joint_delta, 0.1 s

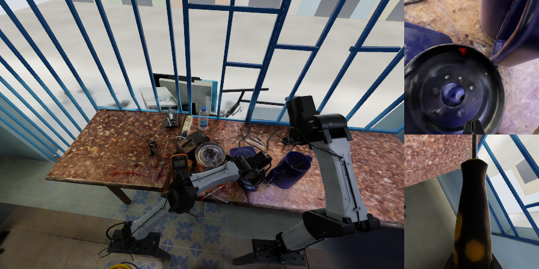R joints 12 94 125 -92 63 -93, 313 -396 439, 40 -82 -40, 87 21 44, 29. L joints -61 144 135 -47 -5 -4, 310 -230 105, 34 -45 -83, -82 -56 -3, 4. Camera -83 30 858, 65 2 -76, 6 -100 2

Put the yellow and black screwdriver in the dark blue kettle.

R498504492490514493471 L507526472575511493496
